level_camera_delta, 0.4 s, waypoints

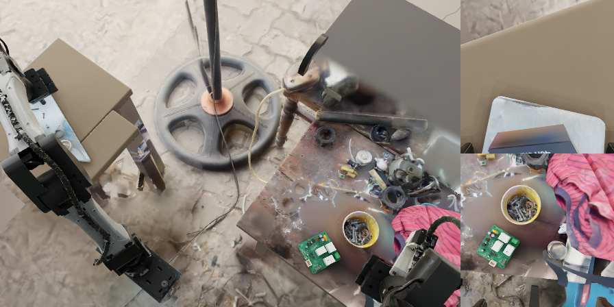R 301 810 53, 23 90 38, 86 0 -51, 76. L -487 896 473, -20 94 28, 82 0 57, 93. Camera 1067, 0 94 34, 100 0 0

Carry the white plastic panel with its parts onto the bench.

R500500500500500500501 L500500500501500500494
